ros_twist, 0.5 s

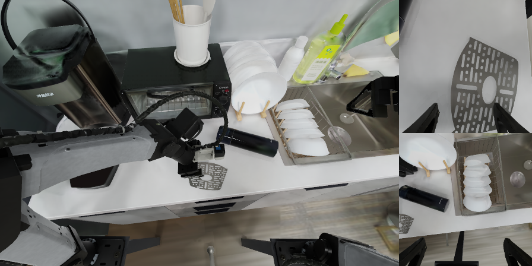R 272 -355 310, 47 0 -88, -1 -100 -1, 93. L 250 -2 35, 2 -45 -89, -100 -5 0, 67. Camera 54 -5 563, 52 1 -85, 1 -100 -1

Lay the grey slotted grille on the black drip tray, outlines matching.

right_twist: {linear: {x: 0.000, y: 0.000, z: 0.000}, angular: {x: 0.00, y: 0.00, z: 0.00}}
right_gripper: {position: 0.093}
left_twist: {linear: {x: 0.000, y: 0.000, z: 0.000}, angular: {x: -0.01, y: 0.01, z: 0.00}}
left_gripper: {position: 0.067}
